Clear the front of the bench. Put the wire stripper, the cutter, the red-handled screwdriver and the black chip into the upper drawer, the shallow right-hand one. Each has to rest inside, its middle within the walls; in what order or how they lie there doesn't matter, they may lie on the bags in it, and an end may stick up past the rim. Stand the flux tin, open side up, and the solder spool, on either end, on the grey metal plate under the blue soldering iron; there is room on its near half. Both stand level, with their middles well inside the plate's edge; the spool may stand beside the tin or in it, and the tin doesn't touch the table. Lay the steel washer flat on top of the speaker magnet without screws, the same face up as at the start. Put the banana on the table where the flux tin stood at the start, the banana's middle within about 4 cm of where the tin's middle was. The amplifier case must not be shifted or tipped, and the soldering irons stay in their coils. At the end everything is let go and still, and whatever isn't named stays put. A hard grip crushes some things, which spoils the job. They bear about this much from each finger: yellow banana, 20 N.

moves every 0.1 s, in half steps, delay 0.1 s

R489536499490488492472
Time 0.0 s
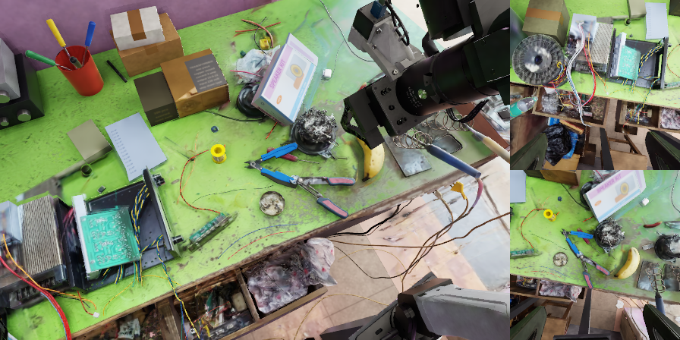C563 R543600326475588539583499556093 L427597250471586542584502554092

R477570496482474488472
R470622500470460476486
R463652505464448469500
R463670505462440461500
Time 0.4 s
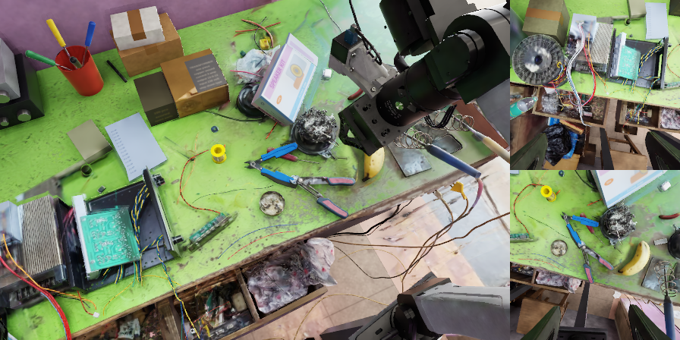C563 R540614326479595524576500565066 L427597250471586542584502554092

R468672505464438457500
R476666507470438454500
R480658507476440453500
R487624507484450462500
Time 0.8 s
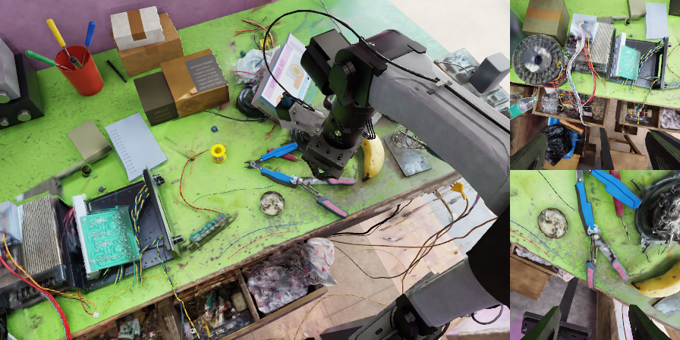C563 R533647326501600495549504587066 L427597250471586542584502554092

R493592508491460467500
R505544512499478481500
R512518516501490489500
R511504513503496495500
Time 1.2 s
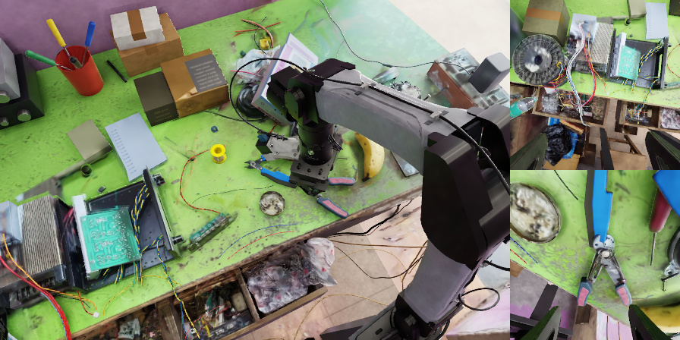C563 R533658326514599491536504593066 L427597250471586542584502554092

R506502510
R504502509
R502502508
R502502508
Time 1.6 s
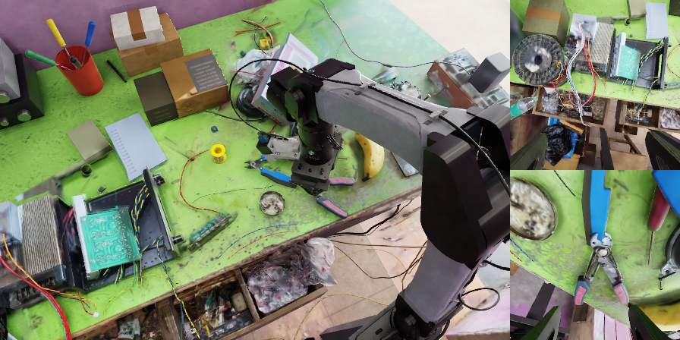C563 R533658327515598491535503593066 L427597250471586542584502554092

R501502507
R501500507
R499498506
R499498506
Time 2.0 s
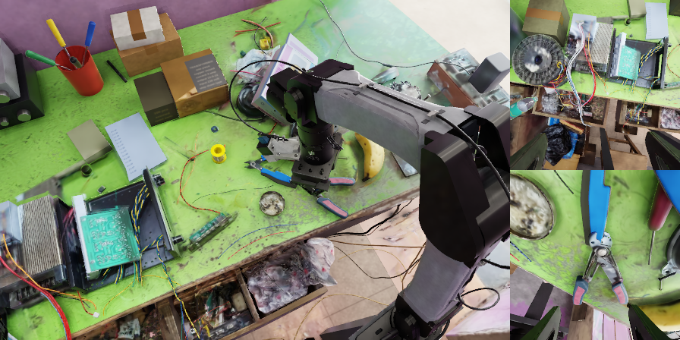C563 R534659327516598491535503594066 L427597250471586542584502554092

R497498505
R497498505
R498498504
R498498504
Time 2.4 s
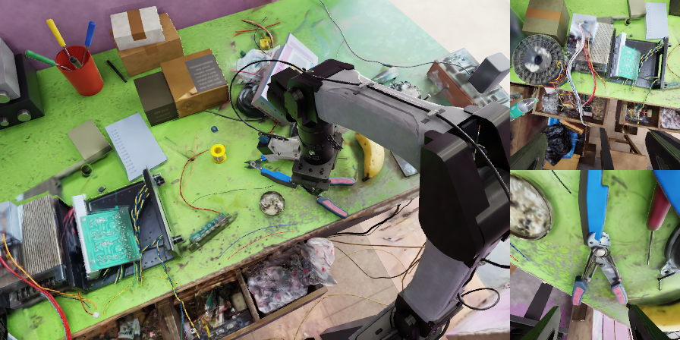C563 R534659327516598491535503594066 L427597250471586542584502554092

R498496504
R498496504
R498496504
hold
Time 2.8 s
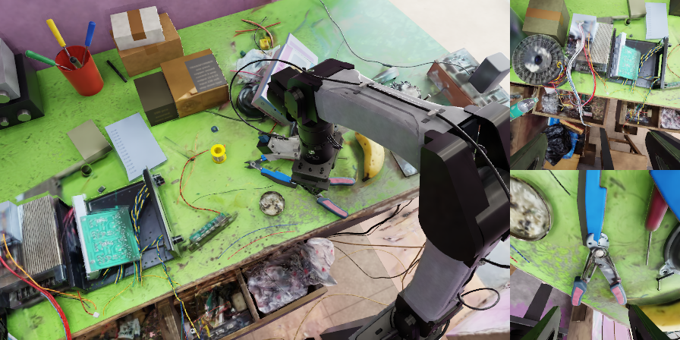C563 R534659328516598492535502594066 L427597250471586542584502554092

hold
hold
R499524502
R501550507
R504566500
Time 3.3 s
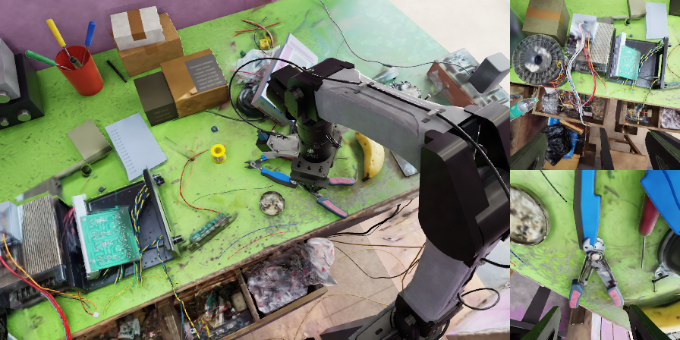C563 R532660331513599496535499594066 L427597250471586542584502554092

R515572481491500495500
R516562475489498494500
R513550475491500495500
R513536477491500495500
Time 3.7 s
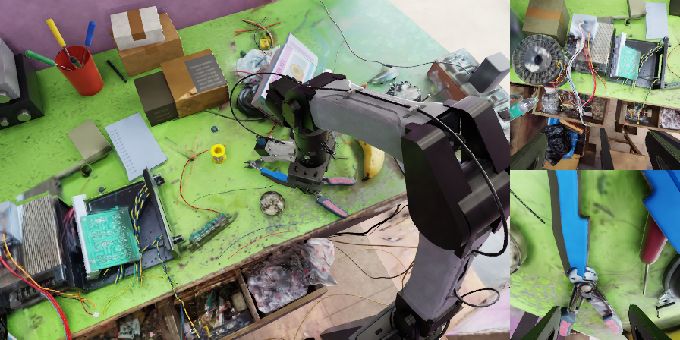C563 R532669331513599495535500594066 L427597250471586542584502554092

R513526477491500495500
R512518479493500496500
R512516479493500496500
R512516479493500496500
R512516479493500496500
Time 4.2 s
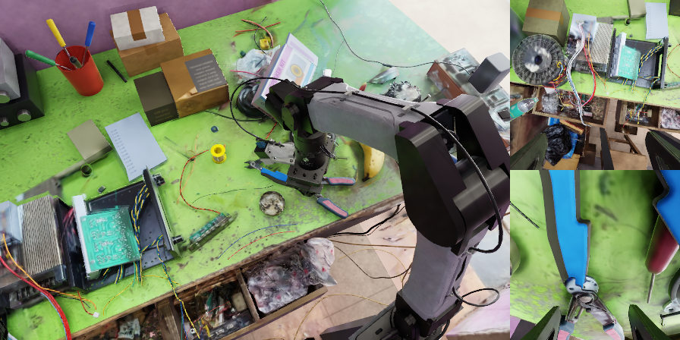C563 R532671330514599494535501594066 L427597250471586542584502554092

R509512484
R505508491
R503504495
hold
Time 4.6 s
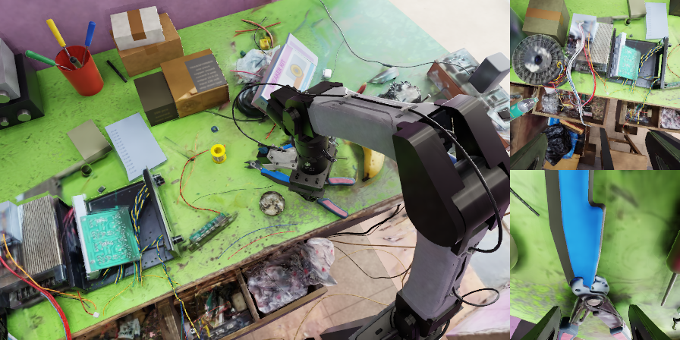C563 R534672329515598492535502594066 L427597250471586542584502554092

hold
hold
hold
R500500500500500500460
R500500500500500500460
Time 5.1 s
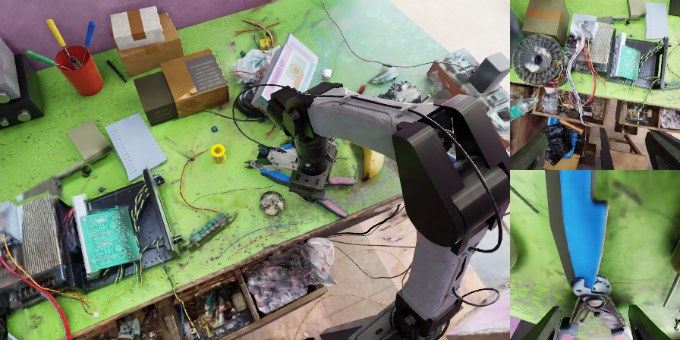C563 R534672329516598492535502594046 L427597250471586542584502554092

R500500500500500500460
R498500499500500500469
R498500499500500500469
R498500499500500500469
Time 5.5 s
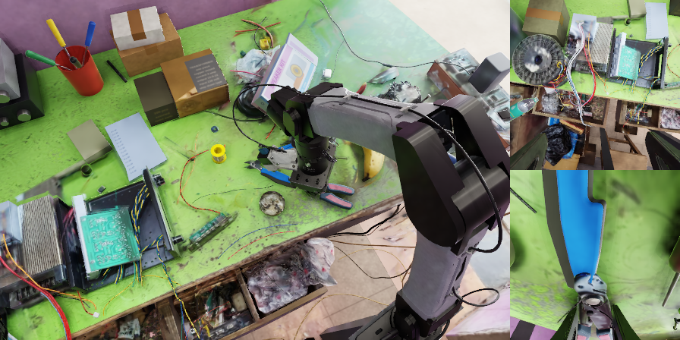C563 R534672329516598492535502594032 L427597250471586542584502554092

R481460510508496507490
R463420521518494512490
R454426479515482515490
R445436438514472517490
R432448396511464517490
R424460376509464516490
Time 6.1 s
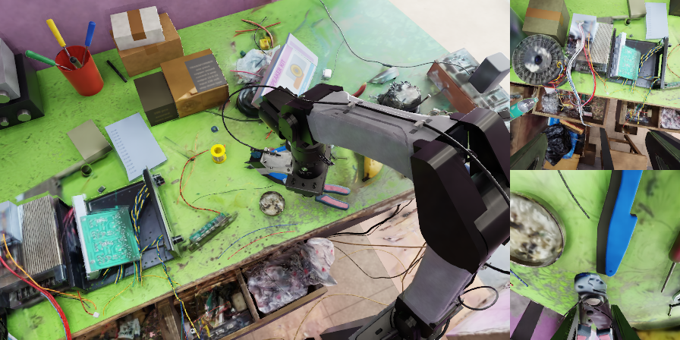C563 R528665320513599497522500597032 L427597250471586542584502554092

R408460372511468517490
R396456370512474520490
R374458376510478519490
R357460383508480518490
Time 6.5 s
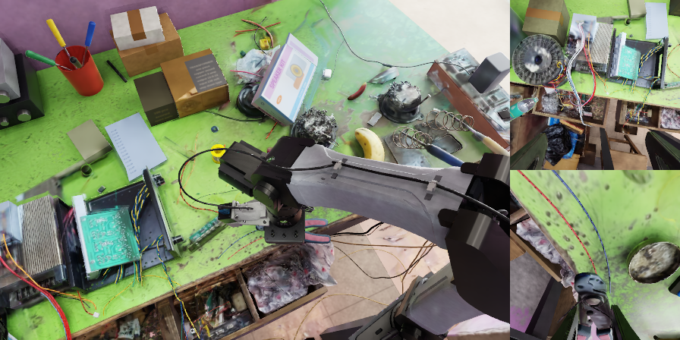C563 R512662297508600503499497600032 L427597250471586542584502554092

R350460388508482518490
R351464384506484515490
R374478389503486511490
R384488400503488511490
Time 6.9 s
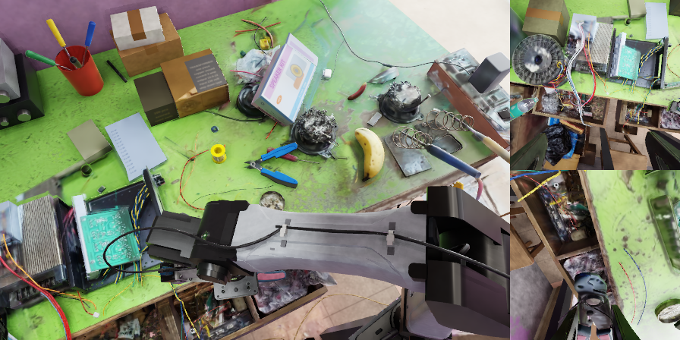C563 R489660277501600506482494598032 L427597250471586542584502554092

R401502418504492509490
R414514428502492508490
R451548448504496502490
R479574463504498497490
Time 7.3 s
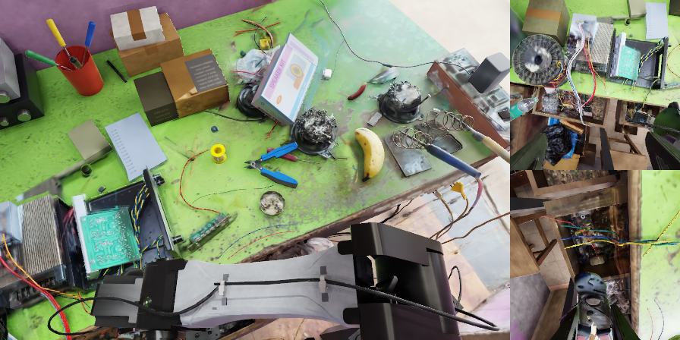C563 R477666265501600506475494597032 L427597250471586542584502554092

R493604487504504497490
R507628504503508495490
R511630513503510495490
R511620517503508495490
